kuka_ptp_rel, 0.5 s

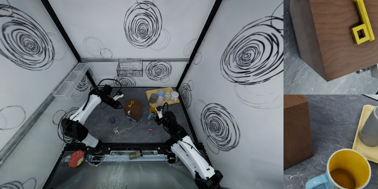R joints 25 33 35 -32 -3 -6, 224 -190 217, 77 41 -49, 51 -86 6, 30. L joints -16 92 89 -73 30 17, 296 130 227, 8 -54 -84, -62 -69 38, 46. Camera -121 -57 892, 64 -1 -77, -1 -100 1

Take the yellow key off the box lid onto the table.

R: PTP_REL {A1 0.58, A2 -0.16, A3 -0.35, A4 1.39, A5 1.95, A6 1.76}
R: GRIP(30.3)
L: PTP_REL {A1 -6.02, A2 6.21, A3 11.04, A4 0.63, A5 -3.93, A6 6.49}
L: GRIP(46.0)
